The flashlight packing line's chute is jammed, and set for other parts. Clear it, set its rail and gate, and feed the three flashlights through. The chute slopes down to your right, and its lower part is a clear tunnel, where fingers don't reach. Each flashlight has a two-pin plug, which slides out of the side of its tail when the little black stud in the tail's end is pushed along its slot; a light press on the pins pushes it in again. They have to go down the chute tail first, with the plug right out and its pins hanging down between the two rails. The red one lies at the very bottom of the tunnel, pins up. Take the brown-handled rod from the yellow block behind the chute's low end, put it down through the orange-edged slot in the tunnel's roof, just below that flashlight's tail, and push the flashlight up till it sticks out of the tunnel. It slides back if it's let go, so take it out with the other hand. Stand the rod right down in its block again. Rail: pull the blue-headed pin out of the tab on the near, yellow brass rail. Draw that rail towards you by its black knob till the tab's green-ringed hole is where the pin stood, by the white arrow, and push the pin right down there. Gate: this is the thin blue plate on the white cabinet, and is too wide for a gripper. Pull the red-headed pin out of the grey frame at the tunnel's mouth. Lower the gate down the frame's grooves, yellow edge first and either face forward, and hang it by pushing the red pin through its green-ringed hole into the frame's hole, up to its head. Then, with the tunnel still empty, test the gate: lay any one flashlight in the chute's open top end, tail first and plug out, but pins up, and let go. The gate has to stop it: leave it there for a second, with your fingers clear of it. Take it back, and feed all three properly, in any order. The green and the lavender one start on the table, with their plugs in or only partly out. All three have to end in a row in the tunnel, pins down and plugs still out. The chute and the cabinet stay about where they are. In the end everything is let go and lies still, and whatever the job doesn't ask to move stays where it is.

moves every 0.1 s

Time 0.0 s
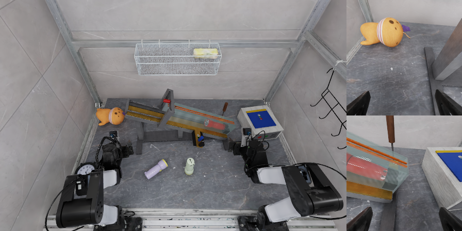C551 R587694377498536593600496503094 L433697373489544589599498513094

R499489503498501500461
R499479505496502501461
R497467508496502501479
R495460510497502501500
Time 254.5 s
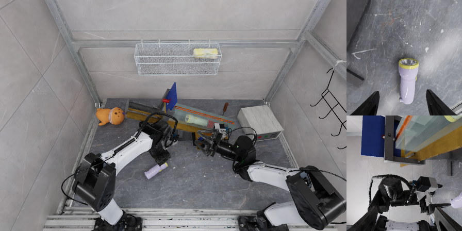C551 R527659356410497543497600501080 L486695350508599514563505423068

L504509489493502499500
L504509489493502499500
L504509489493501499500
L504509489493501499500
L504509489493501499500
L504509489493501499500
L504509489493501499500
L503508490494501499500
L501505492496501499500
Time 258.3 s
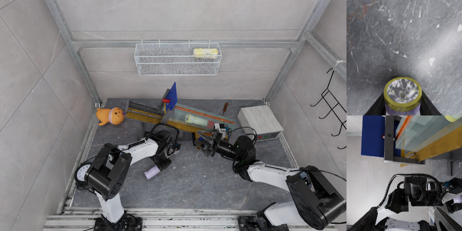C551 R527659356410497543497600502075 L489715348510599507561500421045

R500500500533502484477 L503472504
R500500500534502484487 L503470505
R500500500543502480500 L504461506503499498490
R500500500550503476500 L503458504503499498490
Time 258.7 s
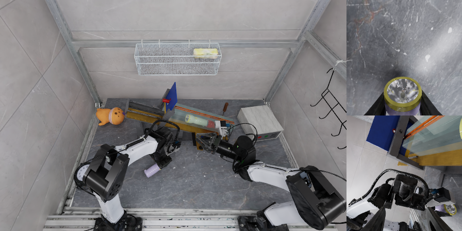C551 R527659356410497544513593534058 L489709349510599507561499421045

R500500499558503472500 L500456491503492495490
R499500499561503470500 L499457480503486492490
R500500499547503477500 L498467480502486492490
R496492488537497488500 L499469479501484491490
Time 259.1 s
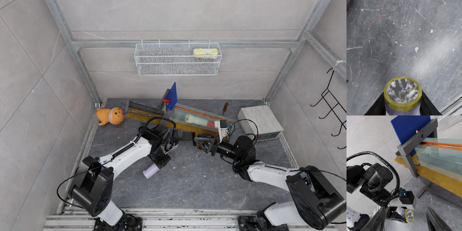C551 R527659356410497544534559573058 L488697344515598511568498427045

R493484476530492496500 L500469481502481489490
R490481467525487501500 L503465484504479486490
R488481461522484503500 L505461489507477483490
R488481460519483504500 L506464498508476482490
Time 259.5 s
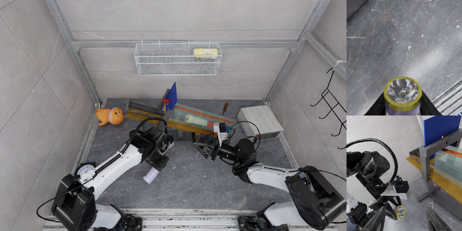C551 R524655349406489532525540588058 L488687338524595519580492440045

R488483461517483504500 L507471504507476482490
R492489471512487503500 L505475511509475483490
R496495481508492502500 L503476516511474483490
R499500490504496501500 L503474517511474483490
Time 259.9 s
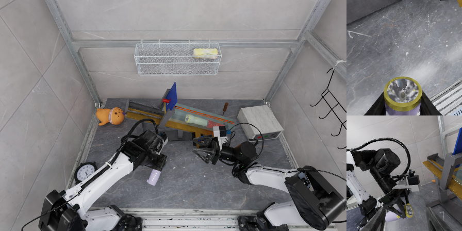C551 R522650341403482519513530595058 L488682338532590530589482459045

R499504494 L503472518512474482490
R499505496 L504471518512475481490
R499507497 L504472517511475481490
R499507498 L504470517511474481490
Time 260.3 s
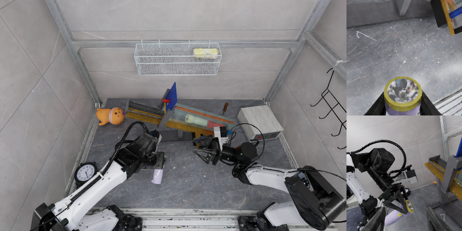C551 R522649340403481518512528595058 L488677339536583543593471477045

R499508498 L504469518512474480490
R499508498 L503469518512474480490
R499508498 L501468518512473480490
R499508498 L501466518513473479490
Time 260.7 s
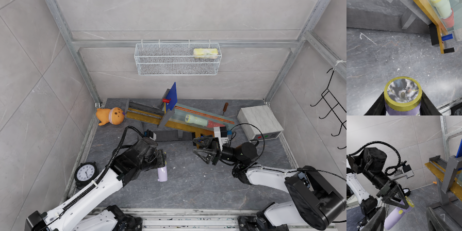C551 R522649340403481517512528595058 L489673340537575555591459495045

R499508498 L500465518513473479490
R499508499 L499465518513472479490
R499507499 L498464518513472479490
R499504499 L497464518513472478490
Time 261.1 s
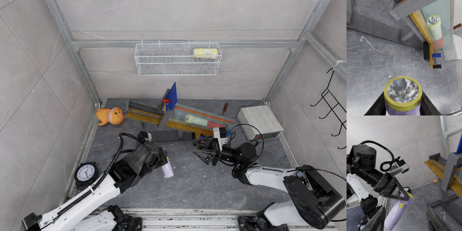C551 R522651340403482517512529595058 L490668342534566567584446511045

R499501499 L495464517513471478490
R499501499 L496459518513471477490
R499501499 L497455519514471476490
R499501499 L497454518514471476490
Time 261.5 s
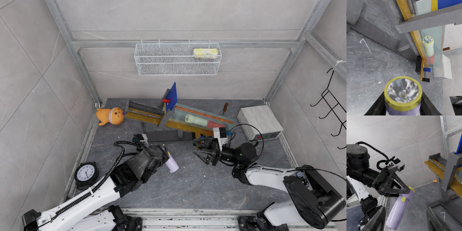C551 R522651340403482517512529595058 L490663343527557578571434524045

L496453518514471476490
L495454516514471477490
L492457514514470478490
L491459512513470478490
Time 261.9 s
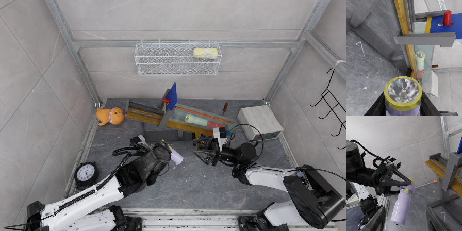C551 R521651340403482517511529595058 L491657345516548586555423533045

L489461511513471479490
L488461510513472480490
L488464509512474481490
L490467508511477483490
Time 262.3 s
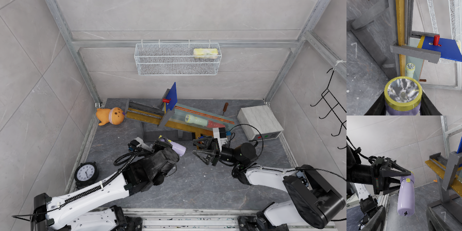C551 R521651340403482517511529595058 L490652347503541591536414537045

L490472506510483487490
L491477504508488491490
L492480503507491493490
R500501500498500499500 L496483503506494495490
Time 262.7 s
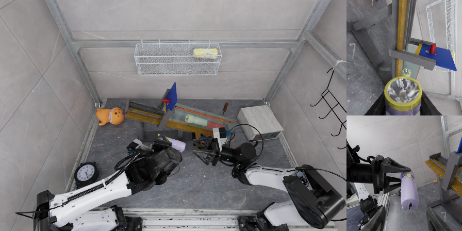C551 R521651340403482517511529595058 L489650347498539592528412538045

R500502501497501499500 L499485504506496495490
R500502502496501499500 L501487504505498495490
R500502502496501499500 L502488504505498495490
R500501503496501499500 L502489504505498496490
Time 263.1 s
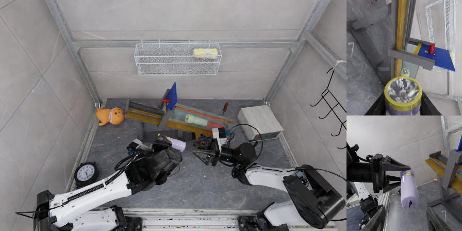C551 R521652340403483517511530595058 L489650347499538592526411537045

R500500502497501499500 L501490503504498497490
R501499502497501500500 L500491503504498497490
R501498502 L500491503504498497490
R501497502 L500491503504498497490
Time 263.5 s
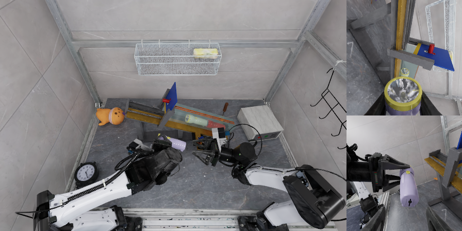C551 R521652340403484517512531594058 L489650347499538593526411537045

R501497502 L500491503504498497490
R501497502 L500490503504498497490
R501497502 L500491503504498498490
R501497502 L500491503504498498490
R501497502 L500490503504498497490
R501497502 L500491503504498497490
R501497501 L500490503504498497490
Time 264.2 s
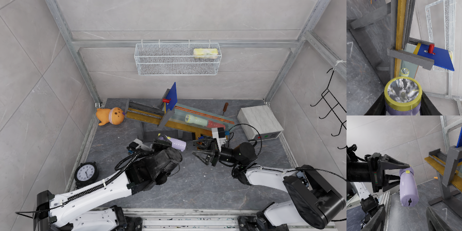C551 R521653340403484517512533594058 L489650348499538593526411537045

R501497501 L500491503504498497490
R501498501 L500491503504498497490
L500490503504498497490
L499490503503498498490
L499490503503498498490
L499490503503498498490
L499490502504498498490
L499490502504498498490
R494494507501500505500 L499490503504498497490
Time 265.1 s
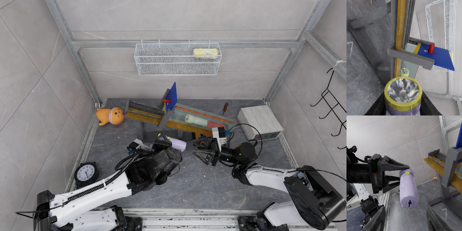C551 R521652340403484518512533594058 L490650348499538593526411537045

R487490513502499510500 L499490503504498497490
R480490514502498510500 L499490503503498497490
R477489511502498509500 L499491502503498498490
R479489505503499506500 L499491502503498498490
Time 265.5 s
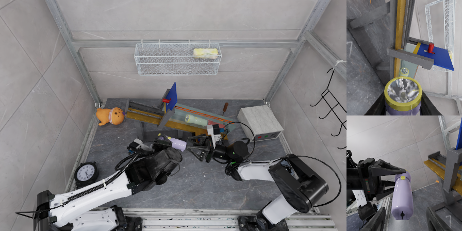C551 R515652344404478517508535593058 L490650348499537593526411536045

R480493505503500503500 L499491502503498498490
R485499505 L499491502503497498490
R486501506 L499491502503497498490
R487502506 L499491502503498498490
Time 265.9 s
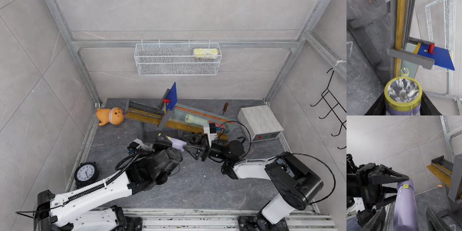C551 R511649345404475516507534594058 L490650348499538593526411536045

R486502506 L498490502503497497490
R488504505 L498490502503497497490
R491505505 L498490502503497497490
R493506505 L498490502503498497490
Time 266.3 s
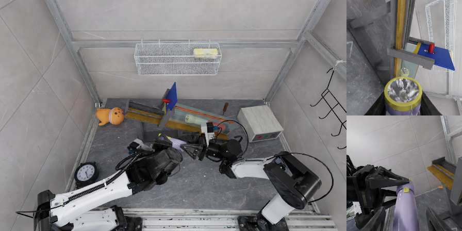C551 R509649345405475517508534594058 L490650348499538593526411536045

R494506504500501498460 L498490502503498497490
R495505504500500498460 L498490502503498497490
R495505503500500498461 L498490502503498497490
R495505503500500499469 L499490502503498497490
